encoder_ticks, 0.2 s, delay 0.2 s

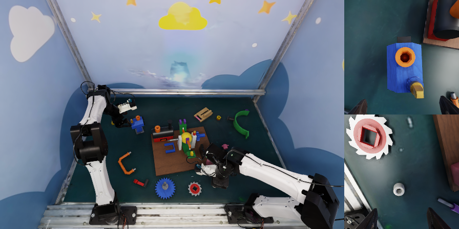R joints 46 71 46 -63 0 -30, 135 -163 81, 4 4 -100, 97 -25 3, 61. L joints 10 122 111 -71 30 76, 448 295 139, 20 -46 -87, -93 -36 -2, 89. Camera -132 60 879, 64 -2 -77, -1 -100 2
2575,2855,2577,1334,2048,1711,61,2162,3435,3308,1240,2386,2909,89

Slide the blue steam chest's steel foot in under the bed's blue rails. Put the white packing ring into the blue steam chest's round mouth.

2573,2895,2494,1434,2050,1780,62,2141,3437,3238,1326,2382,2880,90
